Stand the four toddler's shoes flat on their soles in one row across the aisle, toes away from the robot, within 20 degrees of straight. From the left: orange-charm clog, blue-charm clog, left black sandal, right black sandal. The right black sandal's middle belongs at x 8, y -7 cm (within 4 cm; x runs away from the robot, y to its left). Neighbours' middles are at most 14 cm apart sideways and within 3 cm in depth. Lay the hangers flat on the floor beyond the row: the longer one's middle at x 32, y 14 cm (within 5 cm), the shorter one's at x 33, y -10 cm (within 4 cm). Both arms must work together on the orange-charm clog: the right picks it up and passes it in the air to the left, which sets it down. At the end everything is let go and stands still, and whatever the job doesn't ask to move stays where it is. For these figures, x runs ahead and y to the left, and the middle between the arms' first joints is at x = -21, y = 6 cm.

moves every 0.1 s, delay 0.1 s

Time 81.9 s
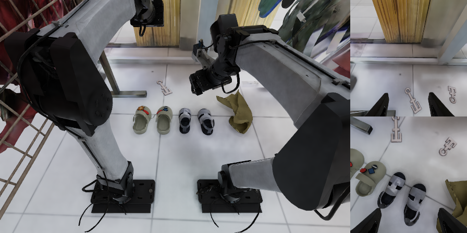C553 R522597354480588544591499542077 L477558403501553585600500498055

hold
hold
hold
hold
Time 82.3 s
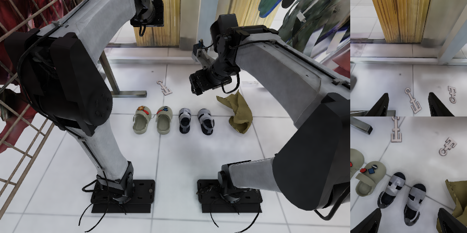C553 R522597354480588544591499542077 L477558403501553585600500498055

hold
hold
hold
hold
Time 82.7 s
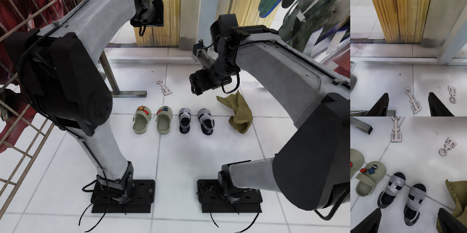C553 R522597354480588544591499542077 L477558403501553585600500498055

hold
hold
hold
hold
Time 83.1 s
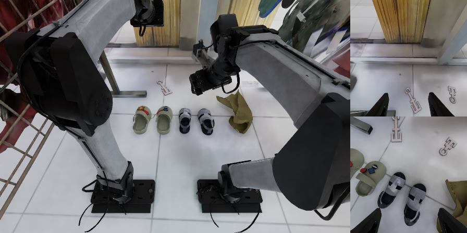C553 R522597354480588544591500542077 L477558403501553585600500498055

done
